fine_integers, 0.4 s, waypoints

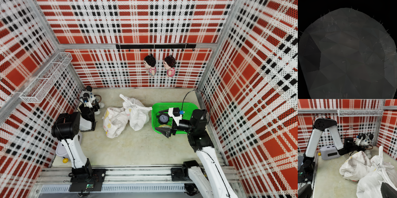R 191 -122 341, 25 97 -4, 97 -25 0, 91. L 491 407 117, 93 35 -7, 34 -94 -6, 91. Camera -125 -64 887, 64 -1 -77, -1 -100 0
19122,-12207,34124,-14214,-11037,-13693,9086,49137,40736,11743,-20899,-3128,-19260,9086

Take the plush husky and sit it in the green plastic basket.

19123,-12208,34119,-14215,-11035,-13692,9193,49481,40498,11679,-20987,-2948,-19399,3438
